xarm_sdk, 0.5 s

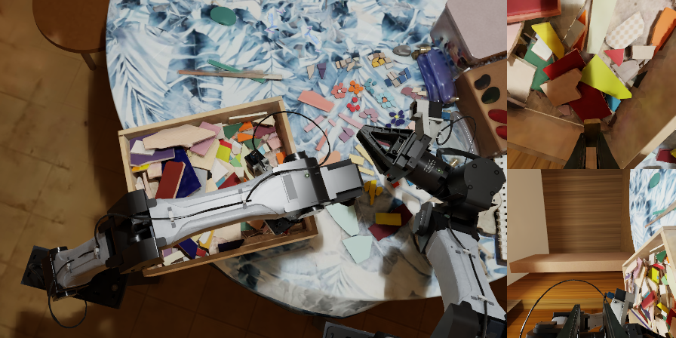R 361 -169 245, 34 94 1, -2 1 -100, 23. L 222 -67 101, -2 7 -100, 77 -64 -6, 11. Camera 91 -43 984, 22 5 -97, 24 -97 0
right.set_servo_cartesian([361.2, -168.9, 244.5, -89.7, 1.5, -19.6])
right.set_gripper_position(211)
left.set_servo_cartesian([221.9, -66.5, 101.2, -176.5, -2.2, 50.2])
left.set_gripper_position(103)

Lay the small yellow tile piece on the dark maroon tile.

right.set_servo_cartesian([361.2, -168.9, 244.5, -89.7, 1.6, -19.6])
right.set_gripper_position(215)
left.set_servo_cartesian([222.3, -62.3, 167.8, -187.6, 2.8, 44.8])
left.set_gripper_position(62)
